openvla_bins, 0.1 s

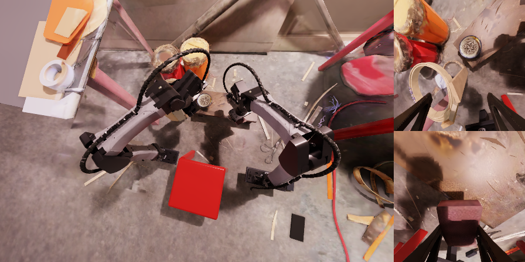R 233 -87 674, 10 17 98, 86 -50 0, 57. L -41 -149 563, 12 -27 96, 64 76 13, 93. Camera 730, -11 -19 -98

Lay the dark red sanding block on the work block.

125 120 130 129 132 141 44 128 128 128 128 128 128 254
